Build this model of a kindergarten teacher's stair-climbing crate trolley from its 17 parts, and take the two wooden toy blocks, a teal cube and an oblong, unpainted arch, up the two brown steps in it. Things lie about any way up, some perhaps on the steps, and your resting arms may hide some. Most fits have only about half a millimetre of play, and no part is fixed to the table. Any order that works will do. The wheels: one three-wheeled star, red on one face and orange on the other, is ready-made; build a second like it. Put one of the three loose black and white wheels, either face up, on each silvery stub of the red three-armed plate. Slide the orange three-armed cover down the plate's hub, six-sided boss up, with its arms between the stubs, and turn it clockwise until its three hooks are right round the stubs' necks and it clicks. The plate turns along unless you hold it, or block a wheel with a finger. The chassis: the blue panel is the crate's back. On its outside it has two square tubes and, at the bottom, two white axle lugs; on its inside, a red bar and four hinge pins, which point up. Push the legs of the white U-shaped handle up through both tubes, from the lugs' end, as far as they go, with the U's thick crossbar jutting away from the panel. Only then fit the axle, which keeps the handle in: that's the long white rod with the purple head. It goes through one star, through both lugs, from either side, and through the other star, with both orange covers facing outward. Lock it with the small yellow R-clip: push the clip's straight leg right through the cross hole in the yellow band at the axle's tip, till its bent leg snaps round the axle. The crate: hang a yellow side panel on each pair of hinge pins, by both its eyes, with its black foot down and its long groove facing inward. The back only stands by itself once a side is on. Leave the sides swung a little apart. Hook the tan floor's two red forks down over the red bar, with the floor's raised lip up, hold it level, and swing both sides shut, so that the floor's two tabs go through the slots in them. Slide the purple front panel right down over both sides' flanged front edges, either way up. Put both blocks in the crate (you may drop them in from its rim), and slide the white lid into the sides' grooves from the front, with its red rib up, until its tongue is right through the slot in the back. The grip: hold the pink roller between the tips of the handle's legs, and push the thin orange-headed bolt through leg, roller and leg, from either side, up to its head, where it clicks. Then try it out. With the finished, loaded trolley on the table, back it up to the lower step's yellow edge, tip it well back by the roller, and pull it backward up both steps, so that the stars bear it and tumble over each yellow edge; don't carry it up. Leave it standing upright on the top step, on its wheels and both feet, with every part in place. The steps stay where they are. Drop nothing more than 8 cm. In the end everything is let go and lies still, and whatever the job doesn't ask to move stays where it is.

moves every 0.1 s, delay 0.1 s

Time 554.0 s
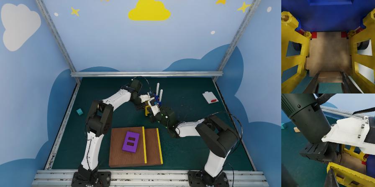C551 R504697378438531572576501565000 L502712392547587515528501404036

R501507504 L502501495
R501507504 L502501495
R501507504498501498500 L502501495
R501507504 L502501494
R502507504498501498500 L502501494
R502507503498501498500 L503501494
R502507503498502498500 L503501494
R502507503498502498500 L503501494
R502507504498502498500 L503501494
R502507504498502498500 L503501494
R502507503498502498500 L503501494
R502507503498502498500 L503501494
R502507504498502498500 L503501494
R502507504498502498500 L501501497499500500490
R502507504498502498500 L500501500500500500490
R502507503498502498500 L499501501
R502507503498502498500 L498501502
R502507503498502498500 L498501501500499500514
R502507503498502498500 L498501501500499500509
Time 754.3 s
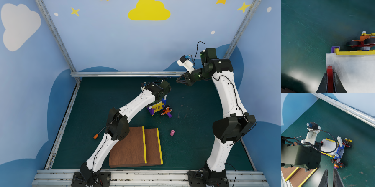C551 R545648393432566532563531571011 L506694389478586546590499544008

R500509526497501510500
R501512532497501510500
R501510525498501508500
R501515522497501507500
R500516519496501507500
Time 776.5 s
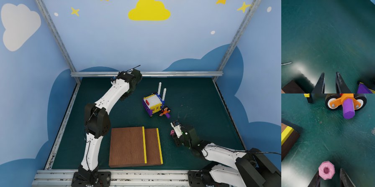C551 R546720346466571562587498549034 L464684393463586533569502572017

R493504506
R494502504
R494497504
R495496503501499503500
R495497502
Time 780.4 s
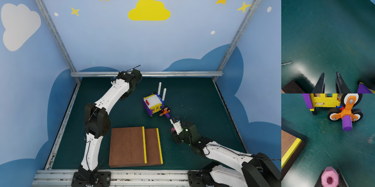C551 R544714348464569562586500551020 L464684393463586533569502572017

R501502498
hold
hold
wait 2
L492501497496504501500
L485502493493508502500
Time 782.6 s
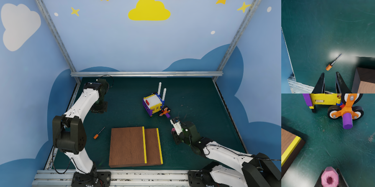C551 R544714348464570562586500551020 L430692365476597506597524502017

L492520475492529489500
L493521474494529488500
L495522475495529488500
L498523477496528488506
L501523482498526489506
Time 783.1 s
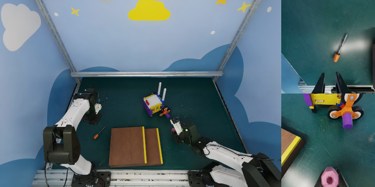C551 R544714348464570562586500551020 L423699350486599499595513470018

L503521486499522489500
L504519492500518491509
L505516497501513492509
L505515500502510493505
L505513501502508493500
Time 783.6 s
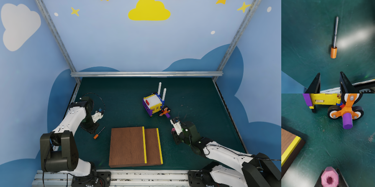C551 R544714348464570562586500551020 L422706343493600498587505450031

L505511501502506494500
L505510502501505494500
L505511501501505494500
L504511500501504494500
L505510501501504494500
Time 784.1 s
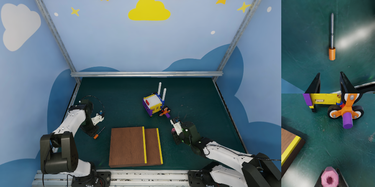C551 R544714347464570562586500551020 L422710341495600498583503445031

L505506503501503494500
L506504505501502495500
L505503504501501495500
L505503504501501495500
L506503504501501495500
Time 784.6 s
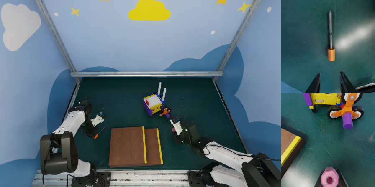C551 R544714347464570562586500551020 L422711340496600499582502443031

L505503503500500496500
L504503502
L502503500
L501503500
hold
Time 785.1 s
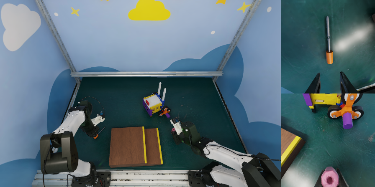C551 R544714347464570562586500551020 L423711341500600499582500443031

hold
hold
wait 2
L500506500
L501513500499499501500
L501519500
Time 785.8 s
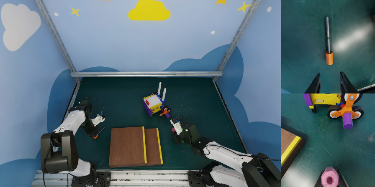C551 R544714347464570562586500551020 L423713341500600499582499443031

L501520499499498501500
L500516501
L500512502502498501500
L500510502
L500510501
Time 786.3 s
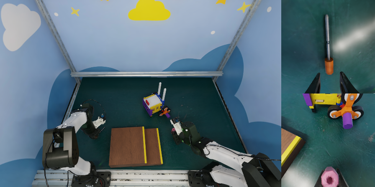C551 R544714347464570562586500551020 L423719341500600498582499443031

L500508501
L500508500
L500508500
L500508499
L500506499
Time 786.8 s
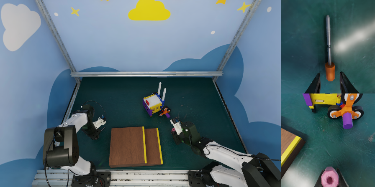C551 R544714347464570562586500551020 L423722341500600499583499444031

L500504499
L500502499
L500502498
L500502497
L500502497
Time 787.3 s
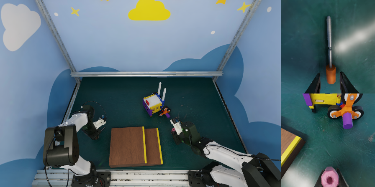C551 R544714347464570562586500551020 L423722342500600499583500444031

L500502498
hold
hold
hold
L499500499499499501488
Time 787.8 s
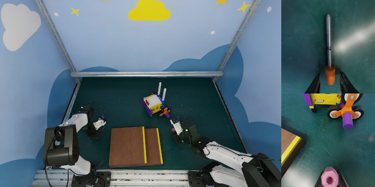C551 R544714347464570562586500551020 L423723341500600499583499444031

L499500499499499501488
L499500500499500501493
hold
hold
hold
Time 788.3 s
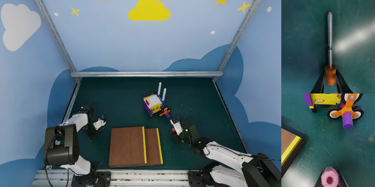C551 R544714347464570562586500551020 L423723341499600498584500445020

L500498501500500500481
L500498501500500500481
L500498501500500500487
L500498501500500500487
L500498501501500500487
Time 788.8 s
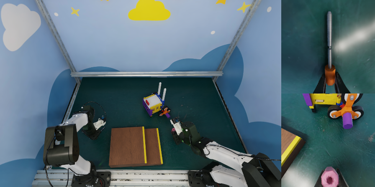C551 R544714347464570562586500551020 L423723341499600497584500445014

L501492501501501499490
L501486501
L501479502
L501474501
L501480499
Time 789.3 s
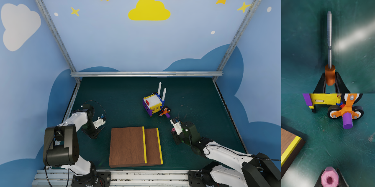C551 R544714347464570562586500551020 L422719342499600497584500445014

L502488497
L502495496
L502497498
L501497500
L501497500
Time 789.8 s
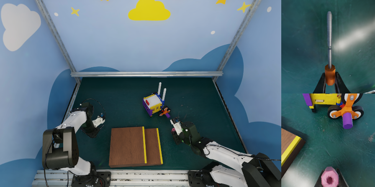C551 R544714347464570562586500551020 L423717341499600497584499445014

L501497501
L501497501
L502498500
hold
hold
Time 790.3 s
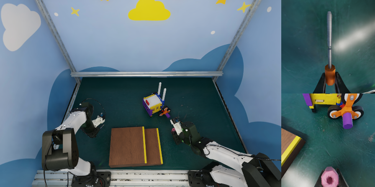C551 R544714347464570562586500551020 L423716341499600498583500445014

hold
hold
hold
L501487506500504500490
L503474512500507500490
L506467522501514500490
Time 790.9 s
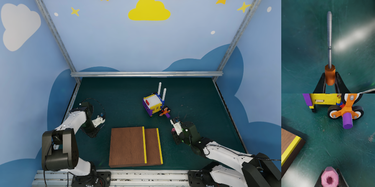C551 R544714347464570562586500551020 L423714342500600498582499443014

L509469526500519500490
L513480524497523500490
L514489523494525499490
L515495524494527499490
L516496527496527499490
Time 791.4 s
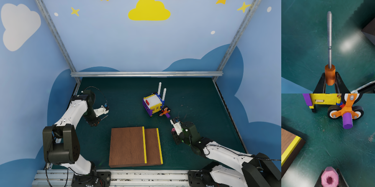C551 R544714347464570562586500551020 L427702354500600502566502425014

L517498528497528499490
L519500528497528499490
L520504528497528499490
L521507528497528499490
L522510527498528499490
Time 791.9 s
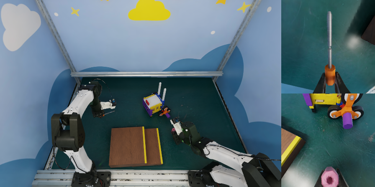C551 R544714347464570562586500551020 L434699368501600501534501406014

L522511527498528499490
L523514526498528499490
L525517527498528499490
L526524525498528499490
L527529524498528499490
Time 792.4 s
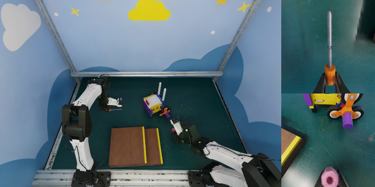C551 R544714347464570562586500551020 L443703380502600501500501400014

L522535518498522499490
L516537515499517499490
L511535511500511499490
L509531510501508499490
L507527506500506500490
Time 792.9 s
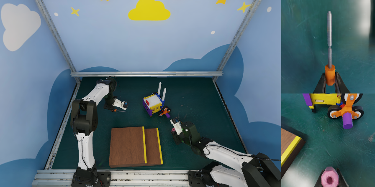C551 R544714347464570562586500551020 L448712385503600499480500402014

L506526503499504500490
L505526500498503500490
L503526499
L503525498
L503525499
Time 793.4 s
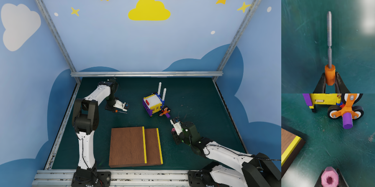C551 R544714347464570562586500551020 L449717386503600501476501403014

L503521498
L503521498
L503522497
L502521497
L502519497
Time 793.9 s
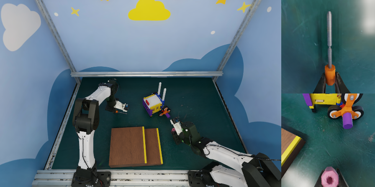C551 R544714347464570562586500551020 L449719387503600501476502403014

L503517497
L503515497
L502515497
L502515496
L502513496
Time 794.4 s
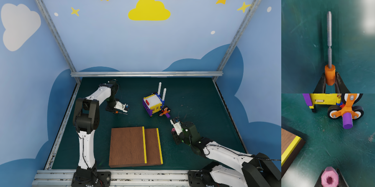C551 R544714347464570562586500551020 L449721387503600500476501403014

L502508497
L502503500
hold
hold
L501500501501499499522
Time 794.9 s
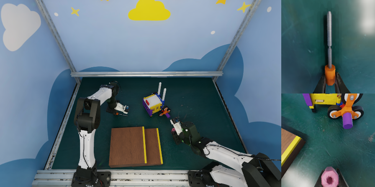C551 R544714347464570562586500551020 L449723386503600498475499403014

L501500501501499499522
L501500501501500499518
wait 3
L499497500
L499494500500500501500
L498489500
L496485500
L496478500
L496471501
